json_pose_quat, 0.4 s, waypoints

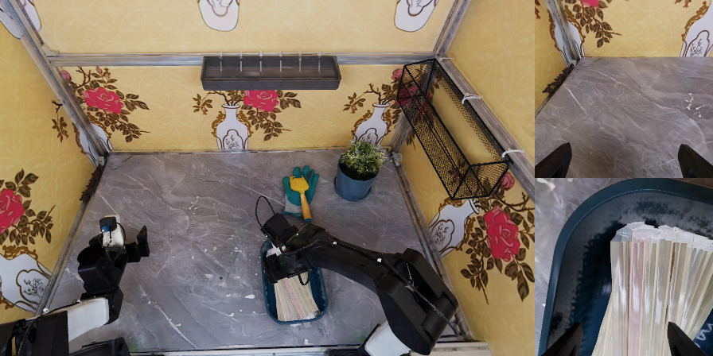R 228 -93 55, 15 17 -97, 36 -93 -11, 72. L 332 344 115, 96 7 -27, 6 -100 -3, 92. Camera -114 -39 882, 64 -2 -77, -3 -100 0
{"right": {"position": [0.228, -0.093, 0.055], "rotation": [0.070, -0.978, -0.178, -0.088], "gripper": 0.072}, "left": {"position": [0.332, 0.344, 0.115], "rotation": [0.029, -0.797, -0.016, -0.603], "gripper": 0.092}}

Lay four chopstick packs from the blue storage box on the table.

{"right": {"position": [0.227, -0.094, 0.051], "rotation": [0.071, -0.977, -0.178, -0.090]}}
